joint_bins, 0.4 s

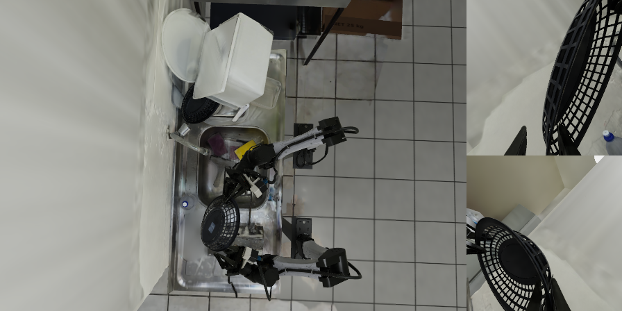R joints 21 85 61 52 -36 -30, 364 15 568, 45 80 39, 45 -58 68, 7. L joints 12 80 42 70 44 18, 386 190 511, 74 -55 39, -24 -75 -62, 28. Camera 345 -62 1480, 0 -8 -100, -100 -4 0

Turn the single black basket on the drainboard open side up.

132 124 121 127 138 131 4 128 128 128 128 128 128 21
